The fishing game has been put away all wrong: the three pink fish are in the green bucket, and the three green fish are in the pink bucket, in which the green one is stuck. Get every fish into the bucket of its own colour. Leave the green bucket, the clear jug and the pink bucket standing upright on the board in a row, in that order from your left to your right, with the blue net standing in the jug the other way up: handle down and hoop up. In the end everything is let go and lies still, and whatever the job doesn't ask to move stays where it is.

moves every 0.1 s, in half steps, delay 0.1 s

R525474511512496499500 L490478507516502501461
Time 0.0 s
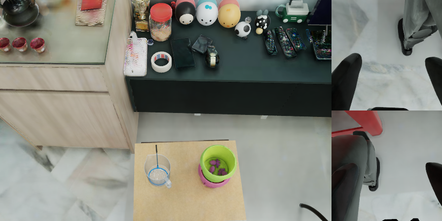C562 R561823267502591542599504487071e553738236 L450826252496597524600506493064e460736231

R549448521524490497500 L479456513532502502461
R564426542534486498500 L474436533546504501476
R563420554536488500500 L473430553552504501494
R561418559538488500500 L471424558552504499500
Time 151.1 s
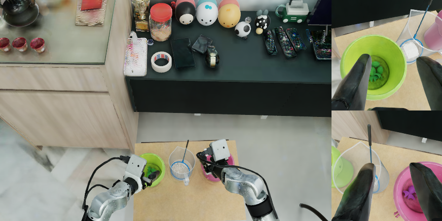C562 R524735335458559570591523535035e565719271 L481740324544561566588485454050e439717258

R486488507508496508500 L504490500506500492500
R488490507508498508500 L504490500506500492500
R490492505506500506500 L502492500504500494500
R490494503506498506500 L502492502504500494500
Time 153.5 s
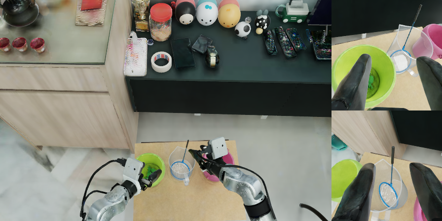C562 R518731337446546571584534542035e564721271 L483736324551550570585478453050e439719254

R498496504
R498496502
R496496502
R496494502
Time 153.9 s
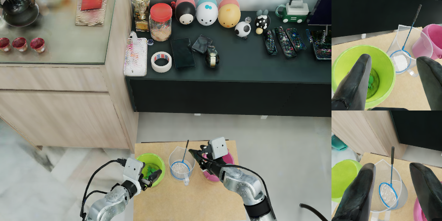C562 R518731337446546571584534542035e564721271 L483736324551550570586478453050e439719254

R496496502
R496494502
R496494502
R496494502
R496494502
R496494502
R498494502
R498496502
hold
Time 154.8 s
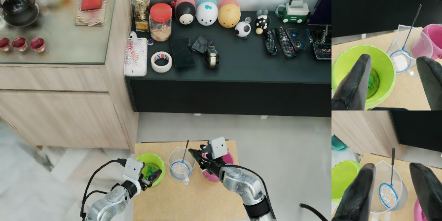C562 R518730338446545571584534542035e563721271 L483736324551550570586478453050e439719254

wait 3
R494508506
R489518513
R487524519498500498500
R489528519
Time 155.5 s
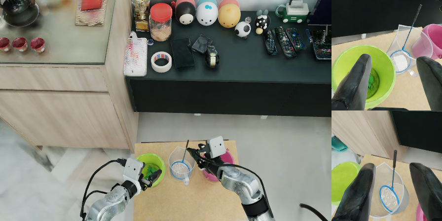C562 R516732339446545571584534543035e562721272 L483736324551550570586478453050e439719254

R489528517
R489528519498500496500
R487526519
R487528519498498496500
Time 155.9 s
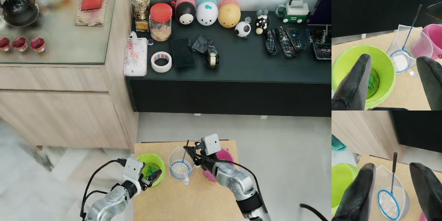C562 R514736343446546571584533543035e559720274 L483736324551550570586478453050e439719254

R489530517
R489530519496500496500
R487528519
R487528519
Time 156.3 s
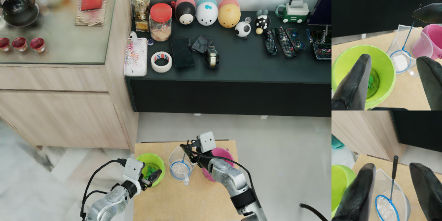C562 R511740346446548570584532543035e556720276 L483736324551550570586478453050e439719254

R495520512
R500510506
R500502500500498498466
R500500500500498498466
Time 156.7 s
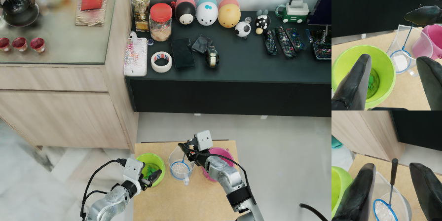C562 R510743348447548570585532542020e553719277 L483736324551550570586478453050e439719254

R498500500500498500481
hold
hold
hold
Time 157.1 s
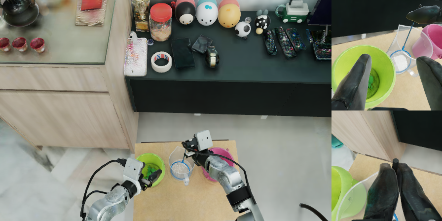C562 R510743347446548569584532543004e553719277 L483736324551550570586478453050e439719254

R502488500 L500500500502500498500
R502476500 L500498500502500496500
R500466500 L502496500504500496500
R498464498 L502494500504500494500
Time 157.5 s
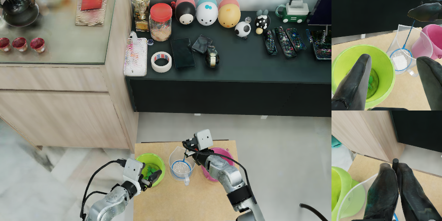C562 R511739348447549570585530543004e554718278 L483736323552548570585476453050e439720253

R498462498 L502494502504500494500
R498462498 L500494502504500494500
R498462500 L500494502504500494500
R498464498 L500496502
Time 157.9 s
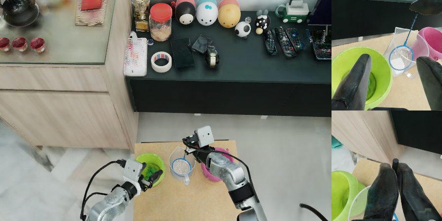C562 R510733348447549570585530543004e554716279 L484736323554545571584475452050e439720252

R500464498 L502496502504500496500
R498462498 L500496500504500494500
R498462498 L500496500504500494500
R498462498 L500494502504500494500
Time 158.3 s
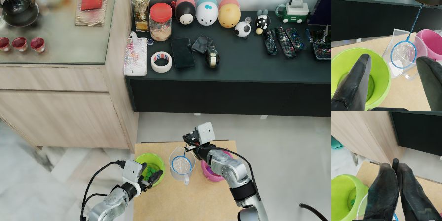C562 R510727348448549570585530543004e554713280 L484735323556542572583473451050e439721251

R500464498 L502492502504500494500
R500462498 L500494500504500494500
R500464498 L500496500
R498464498 L500496502502500496500
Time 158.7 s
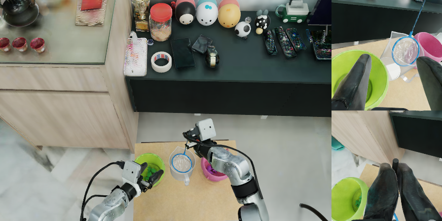C562 R510721348448549570585530543004e554710282 L484735323557539572582471451050e439722250

R500464496 L502494500504500494500
R504464496500502506497 L502494500504500492500
R506464494500502508497 L502496500504500492500
R504462494501502510497 L502494502504502492500
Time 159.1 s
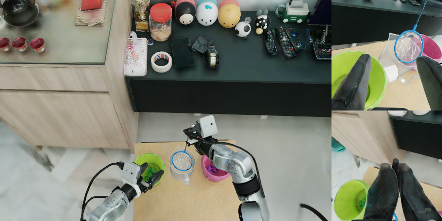C562 R511716348448547571585532541004e554709283 L485734323560535573580469449050e439723249

R504462494501502510497 L500496502504500492500
R502466494501502510497 L498496502504500494500
R513474491503506518497 L502496500505500490500
R521482487504510528497 L502494500507500486500
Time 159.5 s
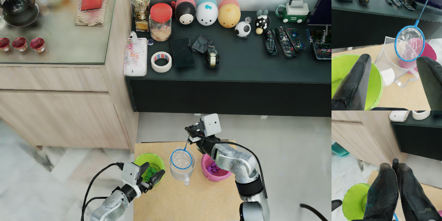C562 R513712347447543573584538539004e555710281 L486733323562529573578466447050e440724248

R521486487504510530497 L502494500507500486500
R521482487506510532497 L502492500507502486500
R521482485506510534497 L504492500507502486500
R519484485506510530497e497540474 L502494500505502488500
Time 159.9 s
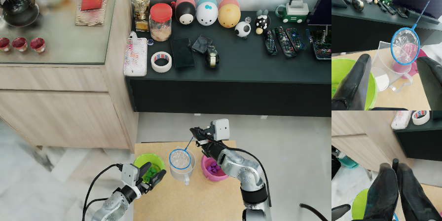C562 R517711345446533577579550534004e557716278 L487732322565522573574462445050e441725247

R521482485506510532497e495538474 L502494500507502486500
R527486485506510534497 L502494498507502484500
R527492489506510528497 L502496500505502486500
R519490485508506535497 L504494498505502486500
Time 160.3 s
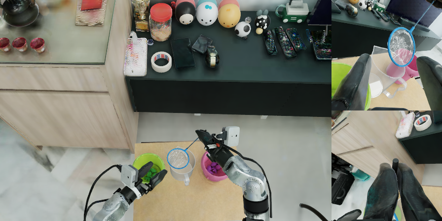C562 R522709343446519582570564531004e557723272 L488730322568512573569457442050e443727246

R519494485508506537497 L504494498507504484500
R517496487506504530497 L504494498505502486500
R513496489506504530497 L502496500505502486500
R511504487506502532497 L504496498505504486500
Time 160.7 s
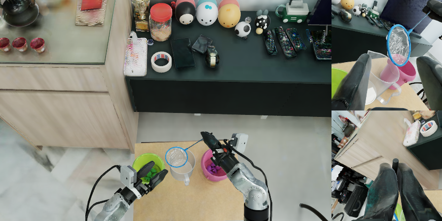C562 R525709341447505585557576531004e556729266 L489729322570503572564453439050e444728245

R509508486506502530497 L504496498505504486500
R509506490506502528497 L504498496505504488500
R506508492507502524497 L506498496503504488500
R506512492505502524497 L506500496503504490500
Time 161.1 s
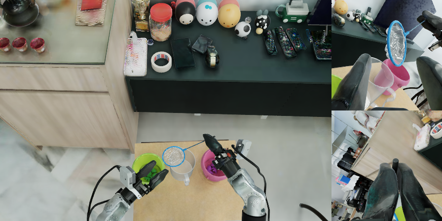C562 R526710339448493585545583534004e554732263 L489728322571496570560451437050e445729245

R506516492503502520497 L506500496503504490500
R504514492503500518497 L506500496503504490500
R502514492503500518497 L506500496500504492500
R502514492503498516497 L506500496500504492500
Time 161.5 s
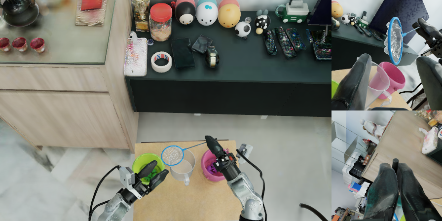C562 R527711339451485586535587536004e552734260 L489727322572491569556449435050e446730245

R502514492501498514497 L506500496500504494500
R500514494501498512497 L506498498502504494500
R498514494501498512497 L506498498502504494500
R498512494499498510497 L506498498500502494500
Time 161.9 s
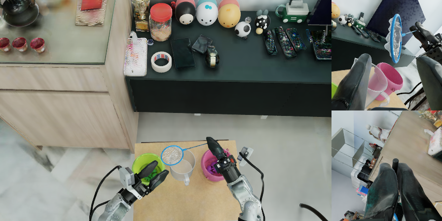C562 R528713338452478585527589538004e551735258 L490727321572488568553448434050e447730245

R498512494499498510497 L508500498500502494500
R498512494499498510497 L508498498500504494500
R498514494500498508497 L506500496500504494500
R498512492500498508497 L506500496
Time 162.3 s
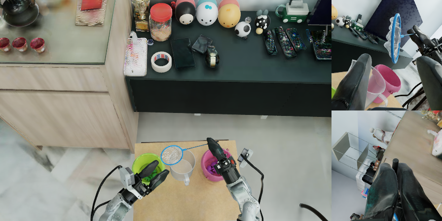C562 R529713338454475585523589538004e550735257 L490727321572486568552447433050e448730246

R498512492502498508497 L506498498500504494500
R498512492501498510497 L506498498500504494500
R498512494499498510497 L506498498500504494500
R496512494500496508497 L506496496500502494500
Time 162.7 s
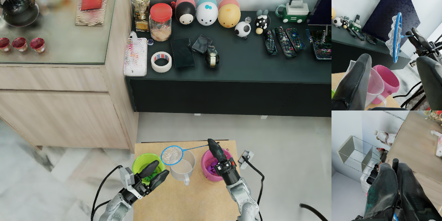C562 R529714337455471585518590540004e549736256 L490727321573483567550446432050e448731246

R496512494500496508497 L508496496500502494500
R496512492499496510497 L508496496500504494500
R498512492499498510497 L506498496500504494500
R496510494500498506497 L506500498500504494500
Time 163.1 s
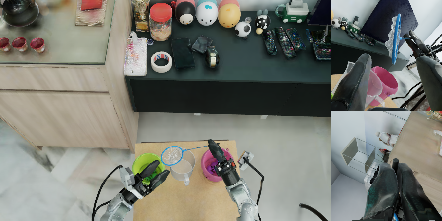C562 R529715337456469584514590541004e549736256 L491726321573481566548446431050e449731246

R496506494 L506498498
R494506496 L506498498
R494506496 L506498498
R494506494 L506498498
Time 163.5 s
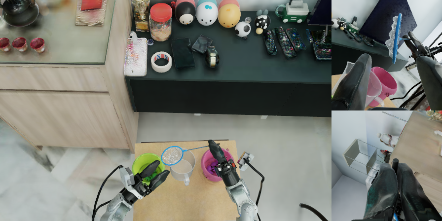C562 R530715337456468584514590541004e549736255 L491726321573480566547445431050e449731246

R494506494 L506498498
R494504494 L506498498
R494504494 L506500498
R494504494 L504500498
R494504494
R494504496
R494504496
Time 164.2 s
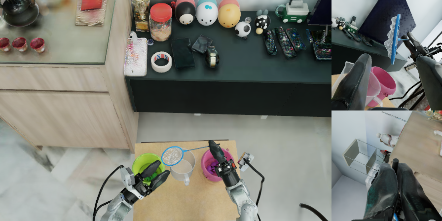C562 R530716337456468584514590541004e549736255 L491726321573480565547445431050e449731246

R494502498
R494502498
R496502498
R496502498
R496502498
R496502498
R496502498
R496502498
R496502498
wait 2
L508496508
L515494515
L519494519
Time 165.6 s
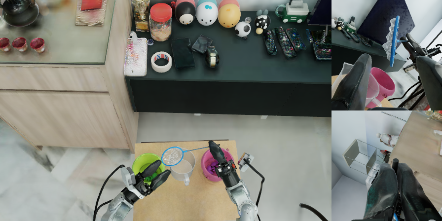C562 R530716336456469584513590541004e549736255 L493725322573479565546445430050e450731248

L517500517498502500500
L515502515
L513502513
L515502511
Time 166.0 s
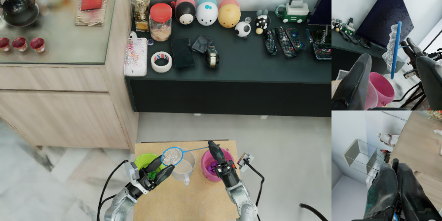C562 R530716336456468584513590541004e549736255 L495724325573478564545444430050e451731251

L513502513
L513502513498502502500
L511502511
L510504507
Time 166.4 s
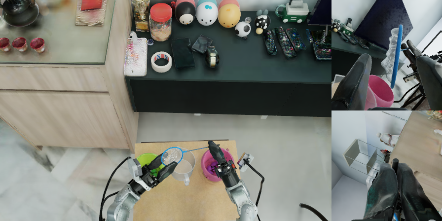C562 R530716336456468584513590541004e549736255 L497723327574478564544444430050e453730253

L508504506
L508502506
L510502509
L510502507
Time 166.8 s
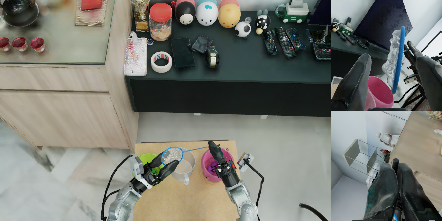C562 R530716336456468584513590541004e549736255 L499722328574478564543444430050e454730255

L508504506500500502500
L506504504
L506502504
L506498504
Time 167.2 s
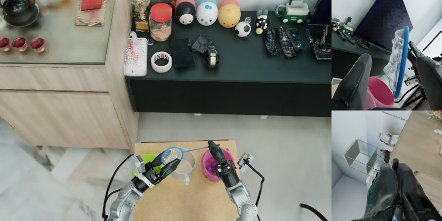C562 R530716336456468584513590541004e549736255 L499723329574478564543443430050e454730256

L508498504
L506500504
L506502504500502502500
L506502504
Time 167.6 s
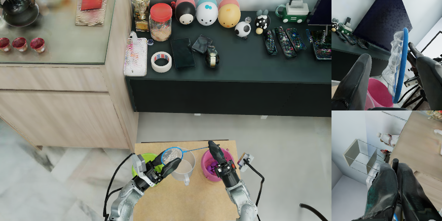C562 R530716336456468584513590541004e549736255 L500722330574478564543443430050e455730256

L508500504
L508500502
L508500504
L506500504
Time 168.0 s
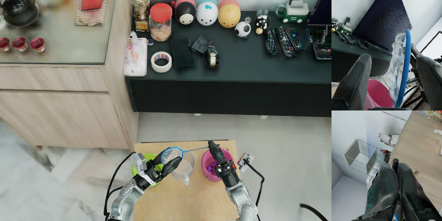C562 R530716336456468584513590541004e549736255 L501722330574477563542443430050e455730257

L506500504
L504502500502500502495
L504502500500500502495
L504500500502500502490
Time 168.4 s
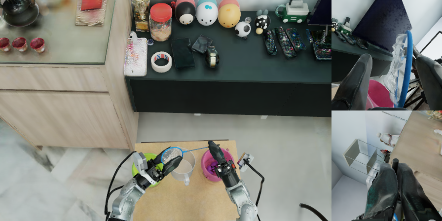C562 R530716336456468584513590541004e549736255 L501722331574477563542443430044e455730258

L502502500500500502490
L502502500500500502490
L502502500500500502490
L502502500500500502490
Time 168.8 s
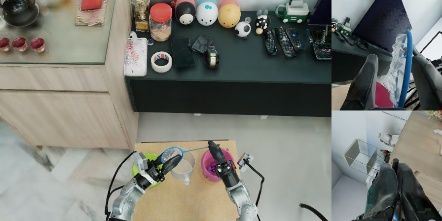C562 R530716336456468584513590541004e549736255 L501722331574477563542443430031e456730258

L502502500500500502490
L502502500500500502490
L502502500500500502490
L502500498502502502490
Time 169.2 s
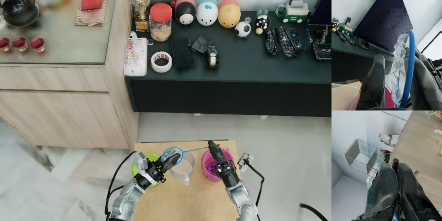C562 R530716336456468584513590541004e549736255 L501722331573478564544443430017e456730258

L504498496502504500492
L504498496502504500493
L504498496502504500495
L504496496502504500495
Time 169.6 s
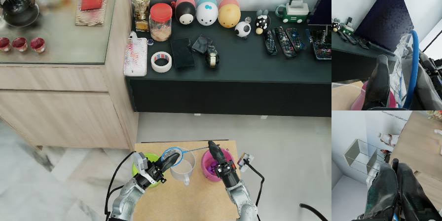C562 R530716336456468584513590541004e549736255 L501723331574478564544443430014e456730258

L504496496502502500505
L504496496
L504496496
L504496496
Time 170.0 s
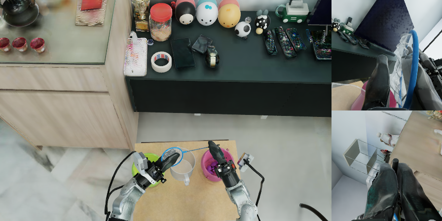C562 R530716336456468584513590541004e549736255 L501723331574478564544444430014e456730258

L504496496
L504498496
L504496496
L504496496
L504496496
L504498496
L504498496
L504498496
L504498496
L504498496
L504498496
L502498496
L502498496
L502498496
L504498498
L504498498
L502498498
L504496498
L504496498
L502498498
L502498498
R500500500500500500540 L504496498
R500500500500500500540 L502496498
R500500500500500500534
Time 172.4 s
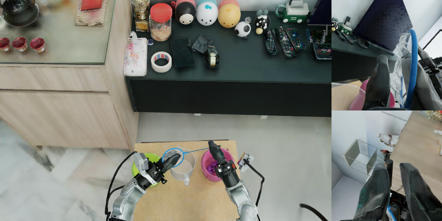C562 R530716336456469584513591540033e549736255 L502722330575478562543444429013e456730258

R500498500500500500515 L496500504
L494500506
L494500506
L494502506
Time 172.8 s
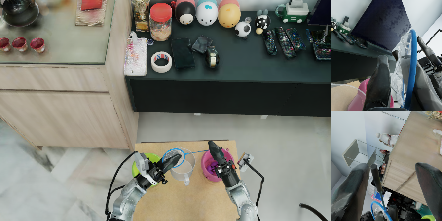C562 R530716337456469585513591540048e549737254 L502722330575477562542444429013e456730258

L494502506
R505500488 L494502506
R509504478 L494502506
R514510471 L494502506
R516508471 L494502506
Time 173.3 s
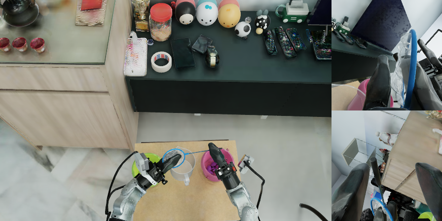C562 R530717334455470584514591540048e549737252 L502722330575477562542444428013e456730258

R518508471 L494502506
R515502481 L494502506
R511500487 L498496506503492514500
R511498491 L500488504510488529500
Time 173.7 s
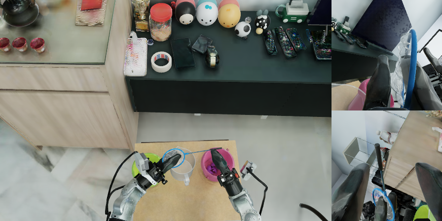C562 R531718330455469584513590541048e550738249 L502722331574479564545445430013e455729258

R511500491 L506482500516486541500
R510500493 L508484500516486543500
R510502493 L508486500516488545500
R513502491 L506486500516488545500
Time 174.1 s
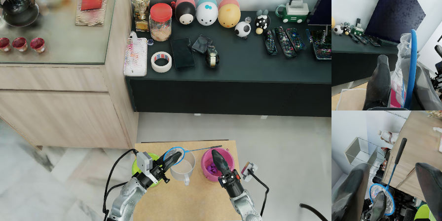C562 R532718329455469584513590541048e550738248 L503719331573493568563468430013e452727258

R513502491 L506482500516490545500
R511502491 L506482500514490545500
R511502491 L506484502514492545500
R511502491 L504486502513492547500
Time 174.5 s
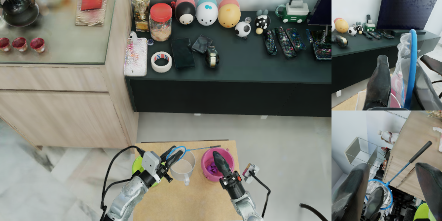C562 R533718328455469584513590541048e551738247 L504716331570505571571489430013e449724261

R512502493 L502486502511492547500
R512502493 L502486502511494547500
R513502491 L500488502511496547500
R511502491 L500490504509496547500
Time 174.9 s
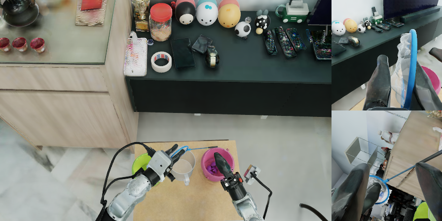C562 R534718327455468584513590541048e551738246 L506713331566520573571518431013e447717267

R511502491 L498492504509496547500
R513502491 L498494504509498549500
R513502491 L496498504507498548500
R513502491 L494498504507498548500
